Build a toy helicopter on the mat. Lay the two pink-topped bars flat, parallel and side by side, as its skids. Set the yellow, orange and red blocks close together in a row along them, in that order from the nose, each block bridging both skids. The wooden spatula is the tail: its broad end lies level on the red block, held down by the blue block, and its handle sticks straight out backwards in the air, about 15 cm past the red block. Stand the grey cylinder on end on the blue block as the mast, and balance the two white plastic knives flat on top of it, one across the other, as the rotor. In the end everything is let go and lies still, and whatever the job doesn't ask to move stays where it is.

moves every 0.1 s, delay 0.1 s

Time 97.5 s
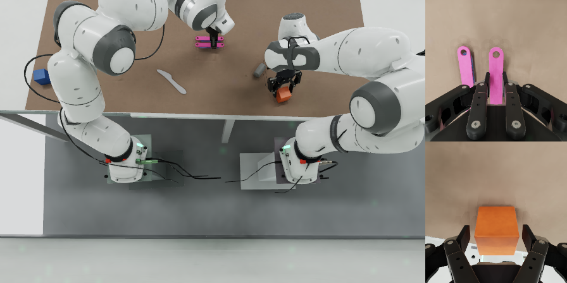C578 R584749364513590459596500529074e603612303 L506748426502600500498500400021e430629349

R501498498 L499517512
R501498498 L499516512
R501498498 L500515512
R501498498 L499513512
R500498498 L499512512
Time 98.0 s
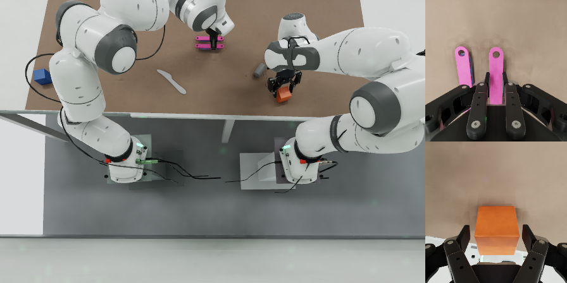C578 R584749363513590458596500530074e603612303 L506750426502600499498499400021e431630350

R500499499 L499511512
L499511512
L499511512
L500510511
L500508508
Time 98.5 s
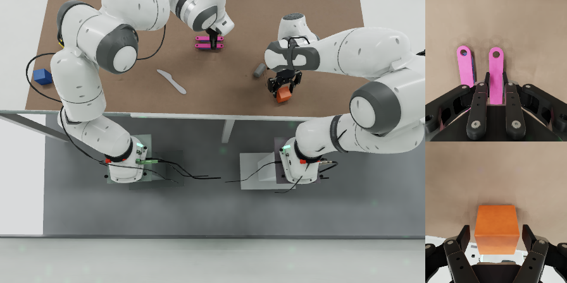C578 R584749363513590458596500530074e603612303 L506751428501600500499500400021e431631351

L501504504
L500501501
hold
L499499498
L499499497
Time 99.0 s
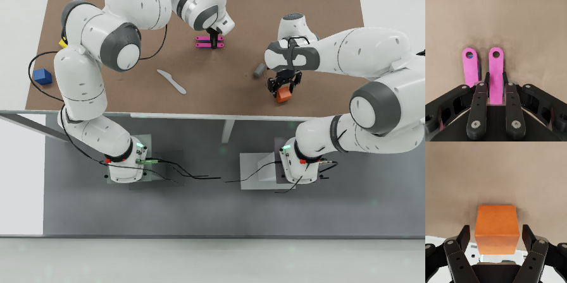C578 R584749363513590458595500530074e603612303 L506753430500600500500500400021e432633353

L499499497
L499499497
L499499497
L499499497
L499499498
L498499498
L498499498
R500500499500500500460 L498499498500500501514
R500500499500500500460 L498499498500500501505
R500500499500500500460 L498499498500500501505
R500500499500500500460 L498499498
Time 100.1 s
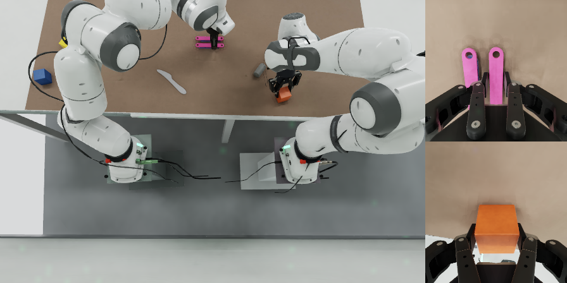C578 R584749363513590458595500530054e603612303 L506753430500600500500500400028e432633353

R500500499500500500460 L499498498
R500500499500500500460 L499498499
R500500499500500500460 L499498499
L499498499
L500498499
L500498499
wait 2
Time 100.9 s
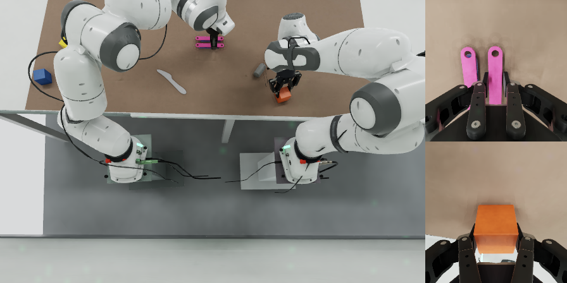C578 R584749363513590458595500530051e603612302 L506753429500600500500500400025e432632353

R500491500 L500490499
R499482500 L499481499
R491474505500496500490 L488475499500498500500
R483469511501492501490 L477473499500496499500
R472473518501487501490 L464480499500493499500
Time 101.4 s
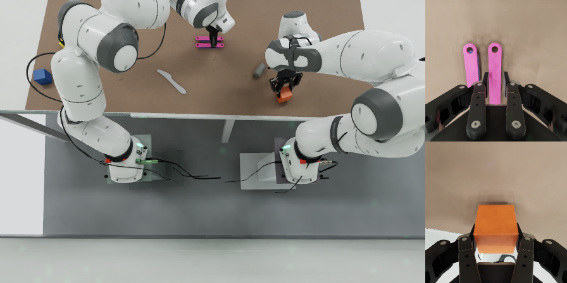C578 R584745362514590458595499531051e604613300 L504748429499600500500500400025e430630351

R466479522500484501490 L454488497499492498500
R466486522499484500490 L454495495499491498500
R466490523498483500490 L455497494499491497506
R465494525497482500490 L458498494499491496506
R466497525496483500490 L462498495499491496506
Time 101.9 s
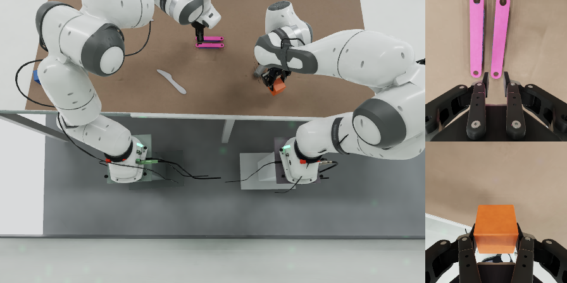C578 R573736367521591465588498548051e603613298 L487743430496600501509501400029e424624345

R463500527495483499490 L461498496500491496506
R462501528495482499490 L460497497500491495506
R463502527495483499490 L463497497500492495506
R461504527495483499490 L462496497500492495507
R460506528495482499490 L461496498501492495507
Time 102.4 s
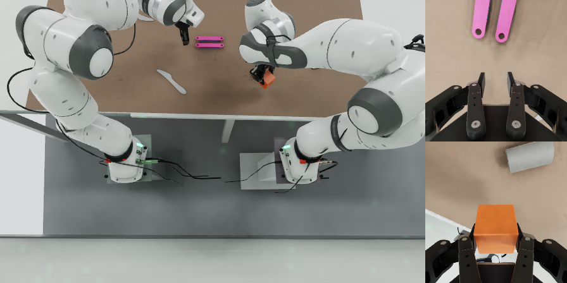C578 R562733374529591471575497566051e600613306 L470743429496600499521500402037e418621339

R462507527495483500490 L464496498501493495506
R461508527495483500490 L462496499501493495506
R460509527495483499490 L460496499501493495506
R462509526496483499490 L463496499501494495506
R460510527496483499490 L462495499501494495506
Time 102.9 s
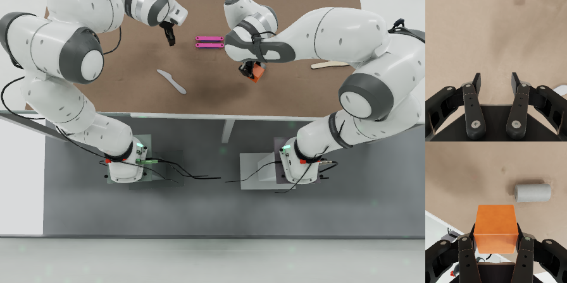C578 R550732381535591478559497580051e596614316 L454742428495600499533501405050e413618334

R459510527496482499490 L461495500501494495506
R461510526495484499490 L464495500501494495506
R460511527495484499490 L462495501501494495506
R459511528495483499490 L461495501502494495506
R461512527496484499490 L464496501502494494506
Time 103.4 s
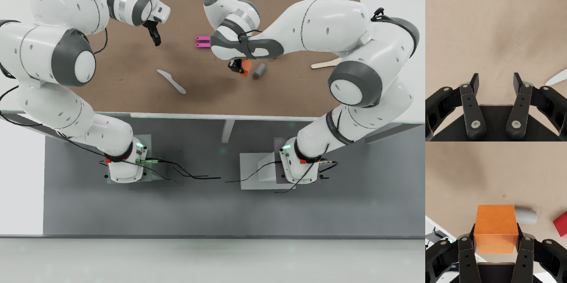C578 R538731388540591486541497591051e591616325 L437741428495600498543501410059e409616329

R459513526496483499490 L462496501502494494507
R458513526496483499490 L461495501502494495507
R460514525496484499490 L463495502502494495506
R462514525496485499490 L462495502502494495506
R464515524496486499490 L461495502502494495506
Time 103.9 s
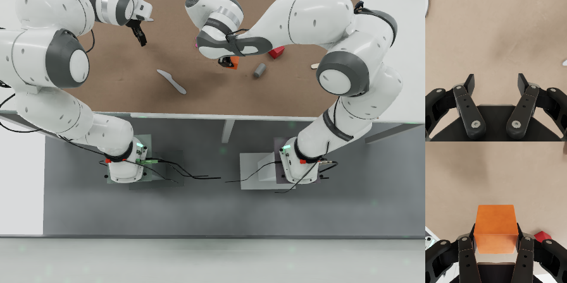C578 R526730395542590495520496598051e585620333 L420740427496600498552500415068e406615326

R468515522496487499490 L463495502502495496506
R471516520496489499490 L462495502502495496500
R474516519496490499490 L461494502502494496500
R477516517496492499490 L462494502502495496500
R483516514496495499490 L460494502502494496500
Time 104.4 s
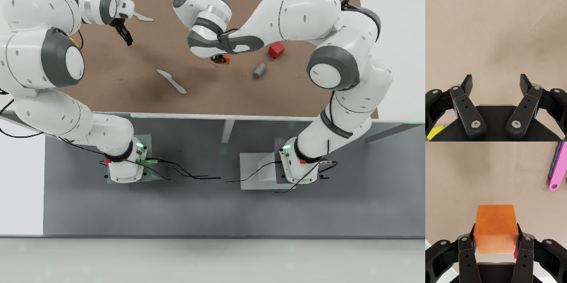C578 R517730400543590501505497600051e581623338 L404739427497600498561501421074e403615324

R488516511496497499490 L459494501502494496500
R491517509496498499490 L461494501502495496500
R493516508497498499490 L460494502502495496500
R493516508497499499490 L459494502502494497500
R493516508497499499490 L461494504502495497500
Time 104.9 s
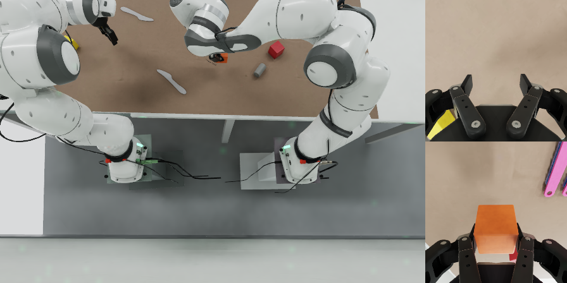C578 R515730402543590501502498600051e580625340 L387738426497600498569501428074e401615323

R494516506497499499490 L459493505502495497500
R495515504497500499490 L457492507502494497500
R497512501 L458492508502495497500
R499507500 L456493509502495497500
L455494509501494497500
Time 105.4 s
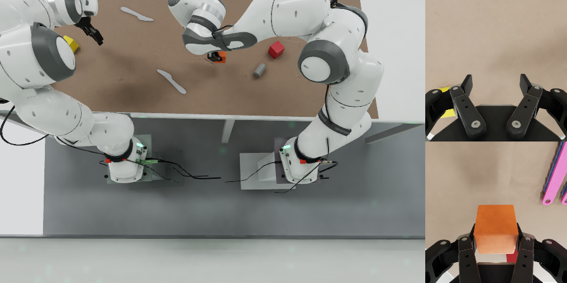C578 R514734404543590499501500600051e578628343 L371737425497600499577502436074e399615323

R501498499 L457496510501495497500
R502496498 L455498511501494497500
R502497498 L453500513500494497500
R503497499 L455502514500495497500
R503497499 L458503515500495497500
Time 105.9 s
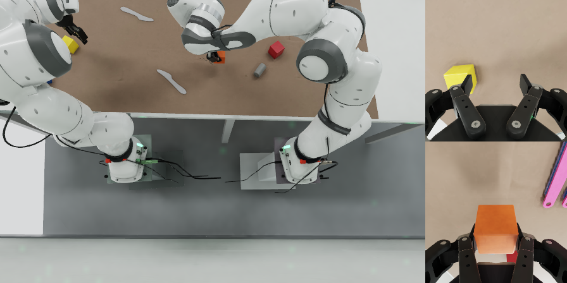C578 R513734404543590499501501600051e577629344 L355734423497600500583502444074e397615324

R503497499 L463503515500496497500
R503498499 L468503515501497497500
R503498499 L473503514501499497500
R503499499 L479503514501500497500
R503500499 L482503513
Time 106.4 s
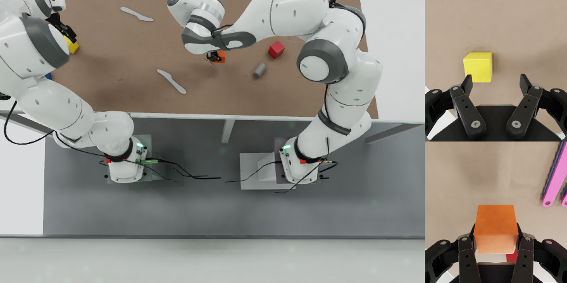C578 R513733404543590499501501600051e577628344 L344734424498600499587502451074e395616328

R503501499 L484503514501500497500
R503502499 L484503514
R502502499 L483503513
L483503513501500497500
L483503513
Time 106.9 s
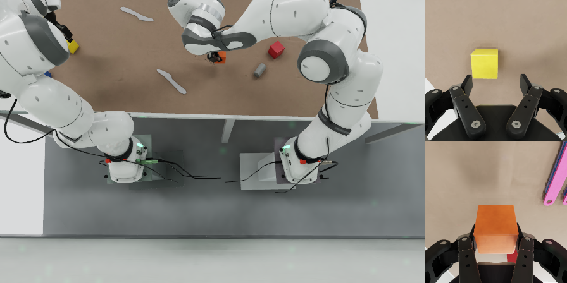C578 R514734403544590499501501600051e578628344 L340733424498600499588502453074e394616329

L486503513
L489503513501502498500
L492504513501502498500
L493504513501502498500
L493504513501502498500
